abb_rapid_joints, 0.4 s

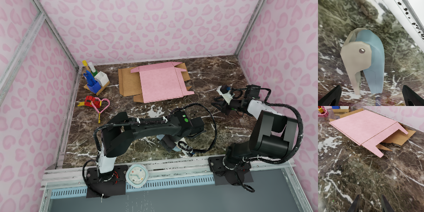R joints -23 78 37 -22 -56 -60, 299 -279 104, 56 66 -50, 77 -64 0, 32. L joints -74 113 87 -69 -12 62, 123 -23 66, 16 15 -98, -68 73 0, 87. Camera -164 39 869, 52 -2 -85, -8 -100 -3
T_ROB_R: MoveAbsJ [-23.5,78.2,37.0,-22.3,-56.2,-59.6], vmax, fine, tool0;
T_ROB_R: g_MoveTo 31.6;
T_ROB_L: MoveAbsJ [-74.5,113.1,86.7,-69.4,-11.6,61.7], vmax, fine, tool0;
T_ROB_L: g_MoveTo 87.5;

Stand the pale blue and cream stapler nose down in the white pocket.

T_ROB_R: g_MoveTo 30.7;
T_ROB_L: MoveAbsJ [-74.4,115.0,82.3,-62.5,-9.4,62.0], vmax, fine, tool0;
